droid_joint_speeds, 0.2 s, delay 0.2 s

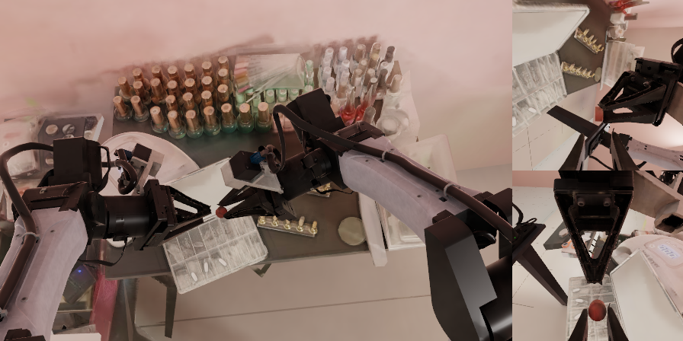R joints 20 112 76 -35 -64 -68, 323 51 142, -18 90 -41, 98 19 -1, 16. L joints 2 92 59 -43 59 -18, 311 98 155, 16 -85 -51, 12 -50 86, 23. Camera 42 36 823, 45 -4 -89, -9 -100 0

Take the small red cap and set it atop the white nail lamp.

[0.00, 0.00, 0.00, 0.00, 0.00, 0.00, 0.89, -0.12, 0.05, -0.04, 0.29, -0.03, -0.21, 0.77]
